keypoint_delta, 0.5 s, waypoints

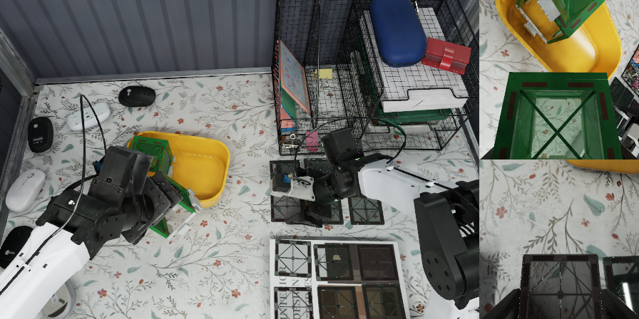R 103 844 355, -63 78 3, 1 -3 100, 74. L -161 707 296, 20 88 44, 72 -44 54, 77. Camera 864, -1 87 49, 100 1 0

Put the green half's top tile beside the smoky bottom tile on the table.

R502507499497494501495500481 L530466531473492505511447591
